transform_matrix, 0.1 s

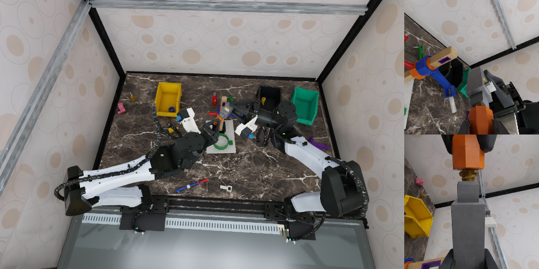R 312 -35 310, 28 96 5, 17 -11 98, 24. L 231 26 332, 85 -48 -20, -9 -50 86, 23. Camera -156 48 978, 46 3 -89, 5 -100 0
right matrix: -0.944 0.168 0.284 0.312 0.270 -0.106 0.957 -0.035 0.191 0.980 0.054 0.310; gripper: 0.024
left matrix: 0.512 -0.087 0.854 0.231 0.717 -0.504 -0.481 0.026 0.473 0.859 -0.196 0.332; gripper: 0.023

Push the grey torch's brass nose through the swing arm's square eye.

right matrix: -0.943 0.172 0.284 0.311 0.269 -0.103 0.958 -0.033 0.194 0.980 0.051 0.309; gripper: 0.000
left matrix: 0.520 -0.091 0.849 0.223 0.704 -0.517 -0.487 0.030 0.484 0.851 -0.205 0.331; gripper: 0.018
